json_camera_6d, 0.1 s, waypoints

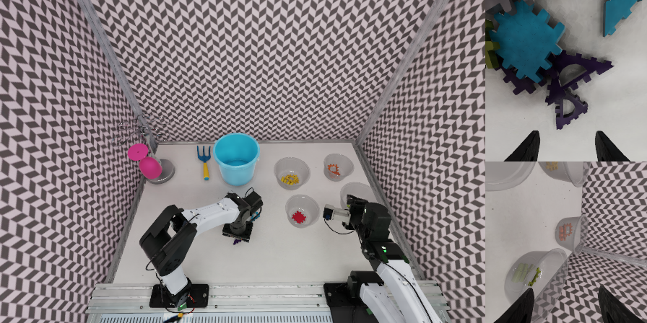R 401 161 808, 8 -38 92, 1 -93 -38, 64. L -18 299 852, 0 65 76, 96 21 -18, 55. Camera 892, -1 -63 -78
{"right": {"position": [0.401, 0.161, 0.808], "rotation": [-0.997, -0.042, 0.067, 0.014, -0.926, -0.378], "gripper": 0.064}, "left": {"position": [-0.018, 0.299, 0.852], "rotation": [0.278, -0.731, 0.623, 0.961, 0.214, -0.177], "gripper": 0.055}}

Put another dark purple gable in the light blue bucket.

{"right": {"position": [0.402, 0.160, 0.806], "rotation": [-0.996, -0.055, 0.072, 0.022, -0.921, -0.390], "gripper": 0.064}, "left": {"position": [-0.011, 0.297, 0.862], "rotation": [0.276, -0.743, 0.609, 0.961, 0.207, -0.184], "gripper": 0.054}}
